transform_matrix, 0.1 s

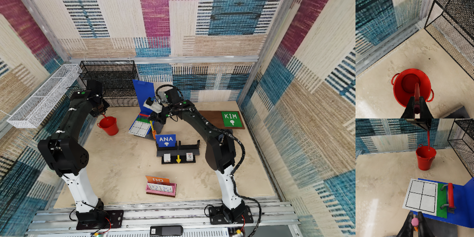R 424 82 222, 7 88 -48, 100 -9 -1, 8. L 500 384 211, 46 38 -80, 75 -65 13, 8. Camera -66 -59 784, 65 -1 -76, -3 -100 -1
right matrix: 0.051 0.996 0.073 0.424 0.474 -0.088 0.876 0.082 0.879 -0.010 -0.476 0.222; gripper: 0.008
left matrix: 0.467 0.753 0.464 0.500 0.664 -0.645 0.378 0.384 0.584 0.132 -0.801 0.211; gripper: 0.008

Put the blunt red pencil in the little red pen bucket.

right matrix: 0.038 0.995 0.088 0.425 0.474 -0.095 0.875 0.080 0.880 0.008 -0.476 0.229; gripper: 0.000
left matrix: 0.433 0.734 0.523 0.503 0.654 -0.655 0.378 0.376 0.620 0.179 -0.764 0.194; gripper: 0.000
